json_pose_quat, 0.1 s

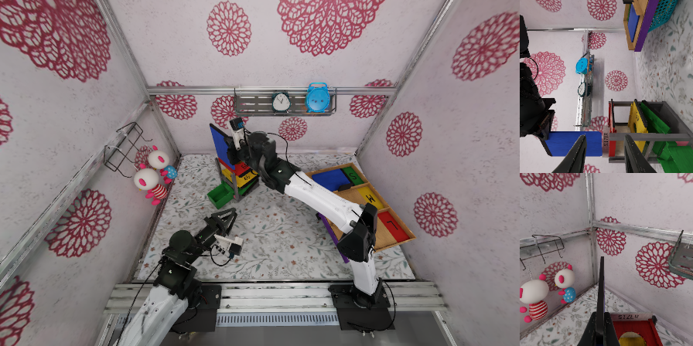R 422 172 402, 73 68 -6, 68 -73 0, 6. L 223 154 238, 74 -68 0, 0 0 -100, 39. Camera -61 61 800, 64 0 -77, -1 -100 0
{"right": {"position": [0.422, 0.172, 0.402], "rotation": [0.251, -0.678, -0.266, -0.638], "gripper": 0.006}, "left": {"position": [0.223, 0.154, 0.238], "rotation": [0.286, -0.283, 0.647, -0.648], "gripper": 0.039}}

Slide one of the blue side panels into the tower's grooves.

{"right": {"position": [0.425, 0.179, 0.397], "rotation": [0.254, -0.674, -0.266, -0.640], "gripper": 0.000}, "left": {"gripper": 0.040}}
